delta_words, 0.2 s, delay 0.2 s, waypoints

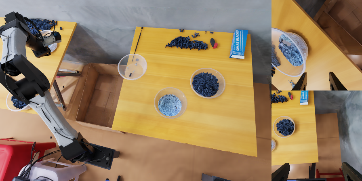R 406 410 111, 11 88 45, 97 1 -25, 92. L -548 648 500, -16 94 30, 48 34 -81, 40. Camera 1221, -11 92 37, 99 12 0

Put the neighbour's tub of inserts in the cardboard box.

L left 17 down 1 away 14 tipaway 2 cw 2 tipleft 2 close 1
